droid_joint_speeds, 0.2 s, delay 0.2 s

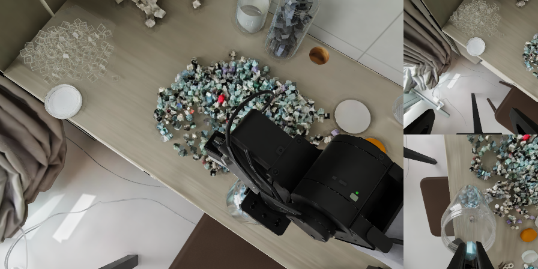R joints 48 92 102 -93 1 -4, 192 -93 235, 8 8 -99, 79 -61 1, 14. L joints 12 77 98 -83 8 10, 280 352 295, 46 -2 -89, 0 -100 2, 92. Camera 152 3 760, 25 0 -97, -4 -100 -1

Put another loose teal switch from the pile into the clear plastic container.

[0.00, -0.01, -0.01, 0.00, 0.00, 0.00, 0.88, 0.00, 0.00, 0.00, 0.00, 0.00, 0.00, 0.00]
